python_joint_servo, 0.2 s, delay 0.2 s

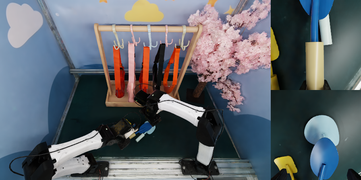R joints 50 108 93 -71 2 103, 247 -31 127, 7 2 -100, -80 -59 -6, 80. L joints -53 63 35 -37 2 1, 143 106 76, 23 -34 -91, -82 -57 1, 20. Camera -129 62 870, 64 -1 -77, -1 -100 1
right.servo_j([0.866, 1.882, 1.616, -1.241, 0.031, 1.790])
right.gripper.move(0.080)
left.servo_j([-0.930, 1.100, 0.607, -0.652, 0.028, 0.018])
left.gripper.move(0.020)

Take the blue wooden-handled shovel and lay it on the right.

right.servo_j([0.879, 1.923, 1.669, -1.320, -0.013, 1.836])
left.servo_j([-0.931, 1.100, 0.607, -0.651, 0.023, 0.018])
left.gripper.move(0.000)
